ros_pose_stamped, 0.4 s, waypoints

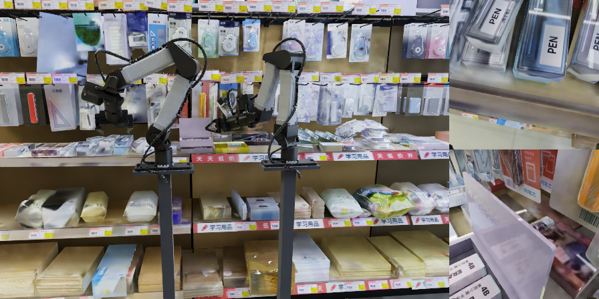R 271 30 103, 56 79 -26, 81 -58 -1, 81. L 147 417 112, 68 11 -73, 17 -99 1, 92. Camera -1194 157 329, 97 -12 -22, -12 -99 0
right_pose: {position: {x: 0.2712, y: 0.0302, z: 0.1027}, orientation: {x: -0.706, y: -0.361, z: -0.540, w: 0.281}}
right_gripper: {position: 0.0810}
left_pose: {position: {x: 0.1472, y: 0.4170, z: 0.1120}, orientation: {x: -0.925, y: -0.082, z: -0.369, w: 0.028}}
left_gripper: {position: 0.0918}

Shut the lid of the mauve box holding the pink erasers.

right_pose: {position: {x: 0.2705, y: 0.0482, z: 0.1169}, orientation: {x: -0.677, y: -0.380, z: -0.549, w: 0.309}}
right_gripper: {position: 0.0817}
left_gripper: {position: 0.0924}
